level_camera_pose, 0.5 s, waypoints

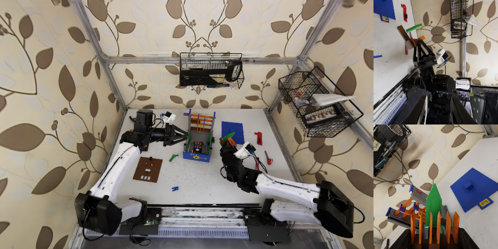R 219 682 417, 15 20 97, 66 71 -25, 51. L -13 552 382, 97 22 7, 23 -97 -11, 31. Camera 889, -1 78 63, 100 1 0
R555670354515520597566571475051 L497638346597522507523403489031

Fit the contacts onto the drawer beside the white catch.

R536658348491503600528596500011 L497638346597522507523403488032
